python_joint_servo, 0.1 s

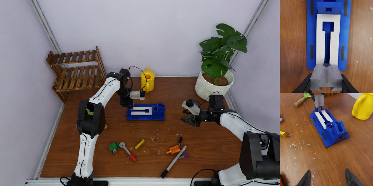R joints -3 88 50 -23 -50 -53, 335 -187 125, 34 75 -57, 91 -41 -1, 56. L joints -18 131 121 -72 18 71, 436 107 95, 0 -33 -94, -100 0 0, 44. Camera -108 43 882, 63 1 -78, 0 -100 -1
right.servo_j([-0.046, 1.527, 0.877, -0.400, -0.873, -0.924])
right.gripper.move(0.056)
left.servo_j([-0.312, 2.293, 2.113, -1.261, 0.317, 1.231])
left.gripper.move(0.044)

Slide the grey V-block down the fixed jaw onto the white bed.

left.servo_j([-0.313, 2.307, 2.119, -1.269, 0.312, 1.232])
left.gripper.move(0.000)
